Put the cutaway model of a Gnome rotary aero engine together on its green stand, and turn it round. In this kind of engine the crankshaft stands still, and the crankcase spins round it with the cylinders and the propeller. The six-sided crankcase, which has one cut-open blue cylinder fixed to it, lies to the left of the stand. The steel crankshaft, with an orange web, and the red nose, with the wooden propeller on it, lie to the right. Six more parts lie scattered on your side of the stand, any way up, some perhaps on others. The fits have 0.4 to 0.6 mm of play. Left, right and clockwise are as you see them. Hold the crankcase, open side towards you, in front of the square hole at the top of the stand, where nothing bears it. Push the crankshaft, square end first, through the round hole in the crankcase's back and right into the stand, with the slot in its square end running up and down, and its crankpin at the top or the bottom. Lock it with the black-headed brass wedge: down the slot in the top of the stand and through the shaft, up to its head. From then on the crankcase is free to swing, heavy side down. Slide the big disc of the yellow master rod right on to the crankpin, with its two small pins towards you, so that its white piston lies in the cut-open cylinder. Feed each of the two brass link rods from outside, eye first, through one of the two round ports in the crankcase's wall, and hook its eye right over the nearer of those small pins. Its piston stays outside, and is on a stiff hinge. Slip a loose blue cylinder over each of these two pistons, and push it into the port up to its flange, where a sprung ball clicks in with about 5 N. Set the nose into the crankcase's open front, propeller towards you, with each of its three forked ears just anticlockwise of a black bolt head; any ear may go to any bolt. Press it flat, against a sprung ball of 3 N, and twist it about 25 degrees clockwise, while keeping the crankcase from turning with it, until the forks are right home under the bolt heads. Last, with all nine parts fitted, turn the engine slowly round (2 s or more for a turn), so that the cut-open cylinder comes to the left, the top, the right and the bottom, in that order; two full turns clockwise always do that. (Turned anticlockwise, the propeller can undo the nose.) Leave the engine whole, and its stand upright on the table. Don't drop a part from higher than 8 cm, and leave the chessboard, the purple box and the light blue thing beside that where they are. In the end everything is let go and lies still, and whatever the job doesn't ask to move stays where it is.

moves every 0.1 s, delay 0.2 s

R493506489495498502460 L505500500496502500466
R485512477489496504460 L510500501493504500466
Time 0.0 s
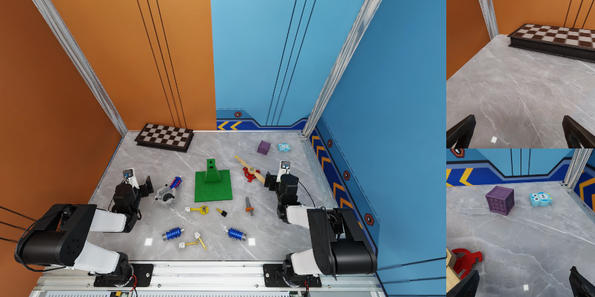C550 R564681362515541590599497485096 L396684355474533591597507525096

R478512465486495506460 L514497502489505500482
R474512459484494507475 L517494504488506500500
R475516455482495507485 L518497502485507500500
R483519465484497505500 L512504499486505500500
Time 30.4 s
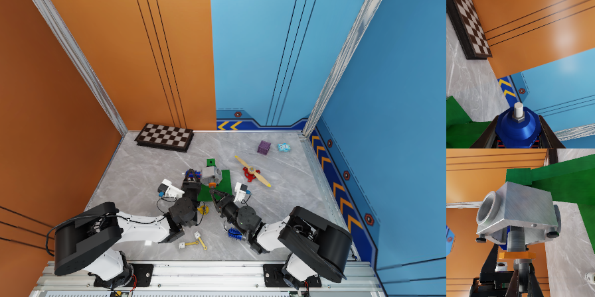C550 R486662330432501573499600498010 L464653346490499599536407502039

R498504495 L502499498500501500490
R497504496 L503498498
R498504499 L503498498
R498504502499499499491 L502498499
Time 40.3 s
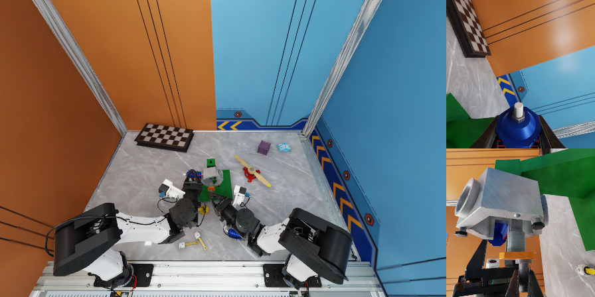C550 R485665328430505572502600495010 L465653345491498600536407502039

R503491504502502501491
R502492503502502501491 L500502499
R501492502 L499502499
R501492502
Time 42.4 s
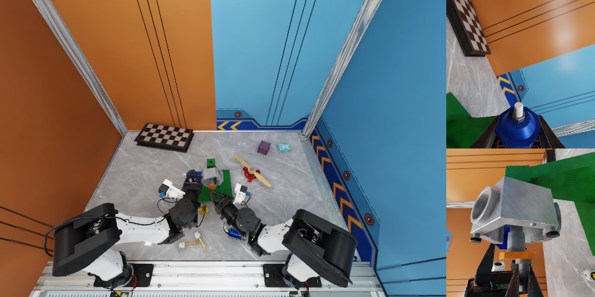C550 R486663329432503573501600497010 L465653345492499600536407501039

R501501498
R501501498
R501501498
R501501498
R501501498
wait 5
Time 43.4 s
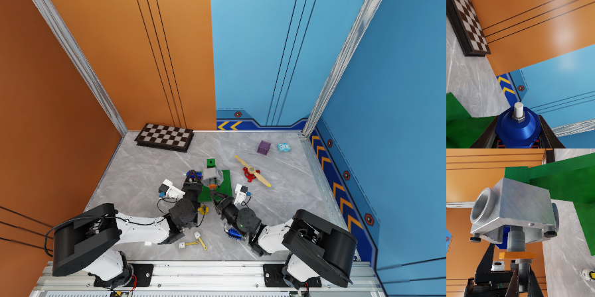C550 R486663329432503573501600497010 L465653345492499600536407501039

hold
R499499499
R497499497
R497500497
R498500498
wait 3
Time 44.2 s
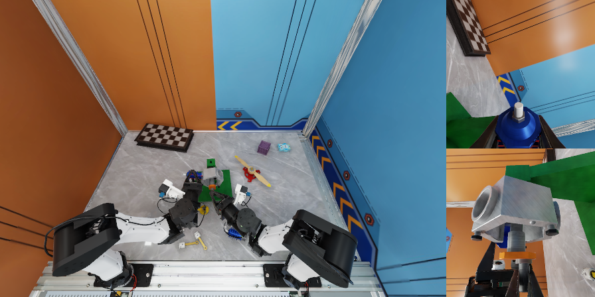C550 R486663329432503573501600497010 L465653345492499600536407501039

R500501502
R501501504
R501501504
R500501504
R499501504
R499501505
R497501504
R496502502500498499491
R497501504
R499500506
R499500508
R498501508 L501500500
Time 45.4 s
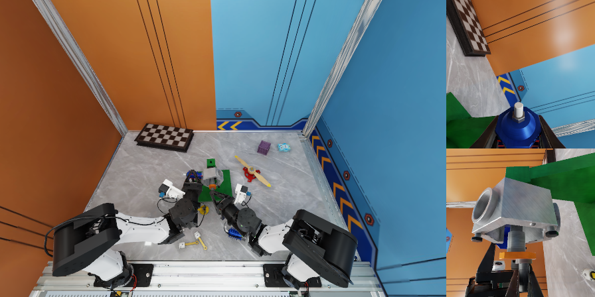C550 R486663329432503573501600497010 L465653345492499600536407502039

R497501511 L500500502
R497501513 L500500504500500500490
R496500515 L499500505
R497500516 L501500505
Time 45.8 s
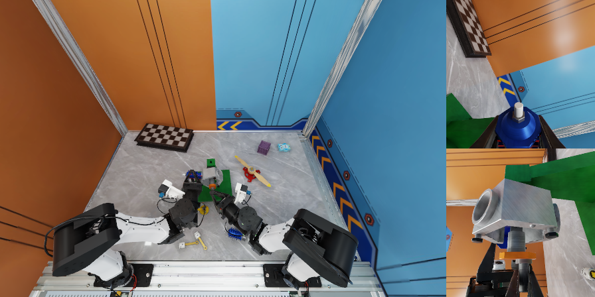C550 R486663330430503571501600497010 L465653345491499600536407502039

R498501517 L502500505500501500490
R499501516 L504500504
R499501517500503499491 L505500504
R501501518500504499491 L505500504500501500490
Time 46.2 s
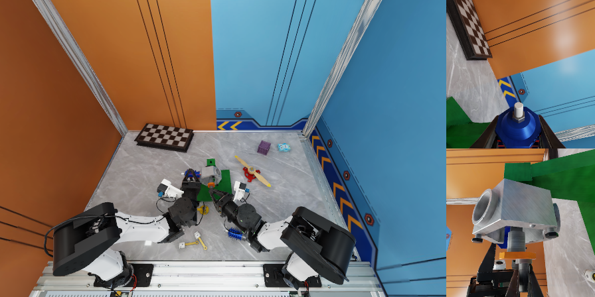C550 R485663331428503570501600497010 L463653346489499599535406503039

R501501519500504499491 L506500504
R503501520500505499491 L507500503
R504501519500505499491 L507500503
R503502514500504499491 L506500503
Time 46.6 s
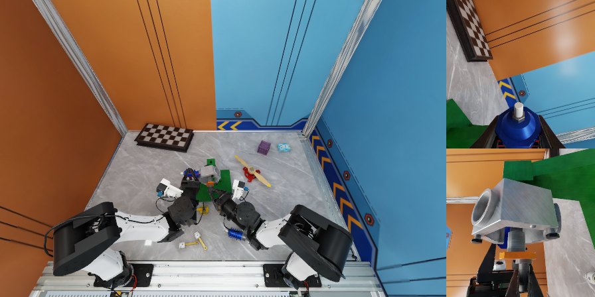C550 R484662333428503569501600497010 L462653347488499599535406503039

R502502511500504499491 L504500503
R501503510499503499491 L504500502
R501503509499503499491 L503501502
R500504508 L502502501
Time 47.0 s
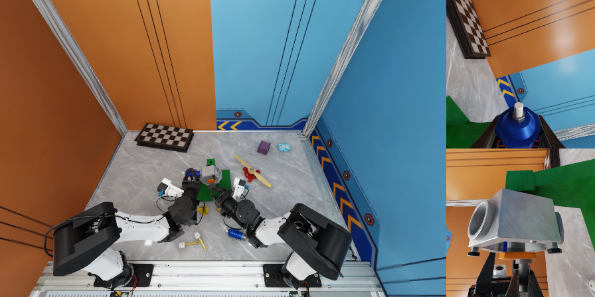C550 R485662335429502571501600498010 L464652347490498599534406502039

R500504506 L500503501
R500505503 L500502500
R500503501
R500503501
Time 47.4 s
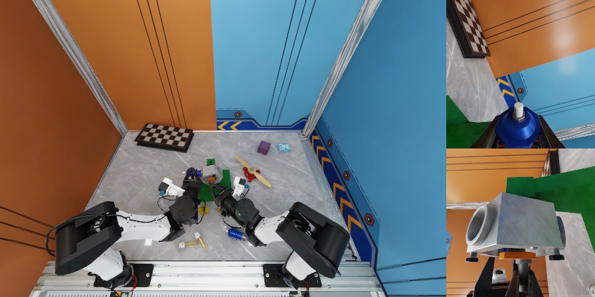C550 R485662337431502572501600498010 L464653347490498599534406502039

R500502501
hold
hold
hold
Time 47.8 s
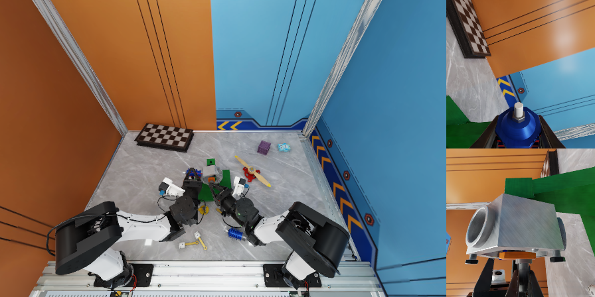C550 R485662337431503572501600497010 L464653347490499600535406502039

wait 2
R500501501 L501500499500501500490
R500501502 L503500497
R500501503 L503500498
R500501502 L502500498
R499500501
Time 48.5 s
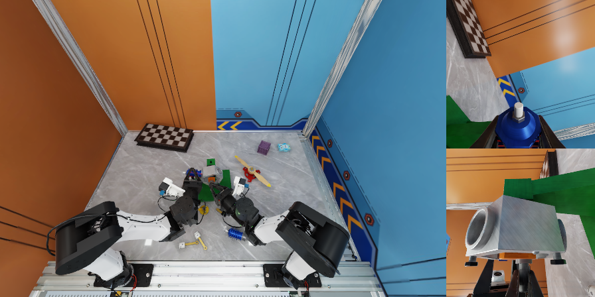C550 R485663337431503573501600497010 L465653347491499600535407502039

R499500502500501500491
R498500502
R498501502500500500491
R500501504
R502500505501501500491
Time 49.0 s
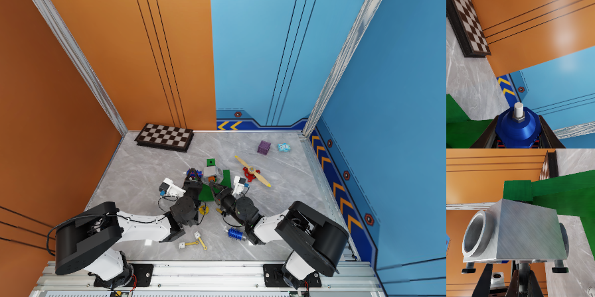C550 R485663338431503572502600497010 L465653347491499600536407502039

R502500506 L501499500501501499490
R502500505
R503500506 L499499501
R503500505 L497500502
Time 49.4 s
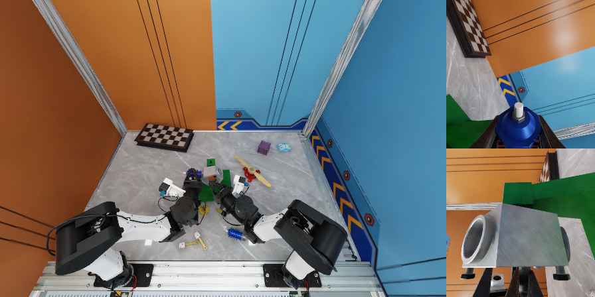C550 R485663339431503572502600497010 L465653347490499600535407502039

R503500505500502500491 L497500502
R503500505 L498500501
R503500505 L499501501
R503500504 L499502500500502500490
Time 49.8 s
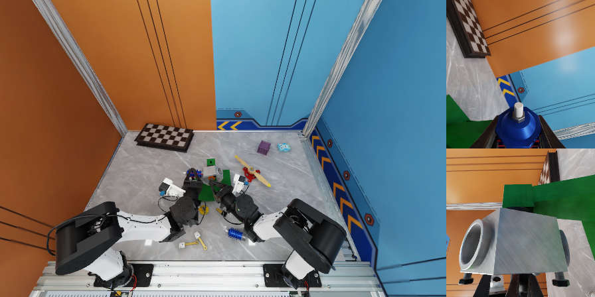C550 R485663340431503572502600497010 L465653347490498600535406502039

R503500504 L501502499
R503500504 L503502499
R503500504 L503501499
R503500504 L503500499
R503500503 L500500500
R503500503 L498499501
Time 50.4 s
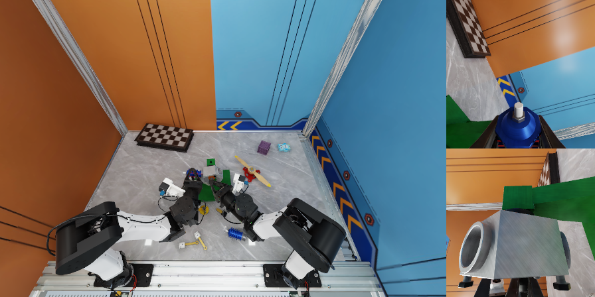C550 R485663341431503572502600497010 L465653347490498600535407502039

R503500504 L498500501
R503500505 L498501500
R503500506 L500501499
R503500506 L502502499
R503500506 L503502499
R502500506 L503501499
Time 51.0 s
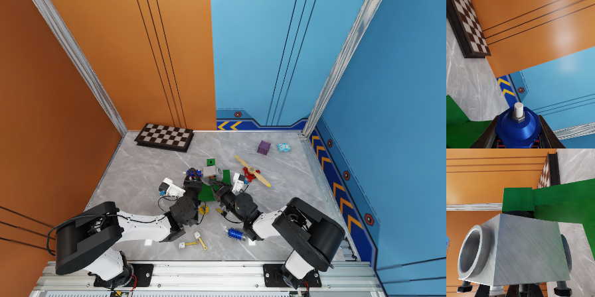C550 R485663341431503572502600497010 L465653347490498600536407502039

R502500506 L502500499
R502500506
R500500502500500500491 L500500501
R498501499 L498501502
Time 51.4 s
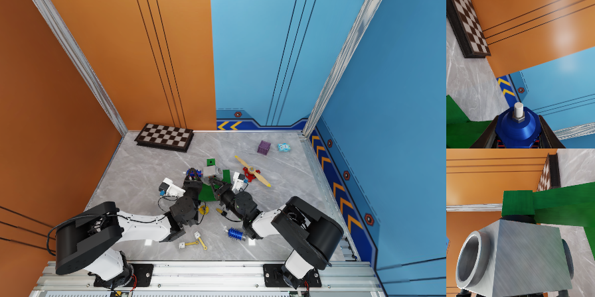C550 R485663343431503572502600497010 L465653347490498600536407502039

R498500498 L498501501
R499500498
R499501498
R499501498
R498500498
R499500498
R499501498
R499501498
R499500498
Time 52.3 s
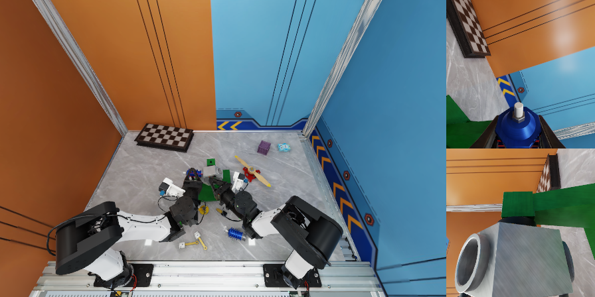C550 R484663343431503573502600497010 L465653347491498600535406502039

hold
hold
hold
R501501501500506500507 L500498501500500500507
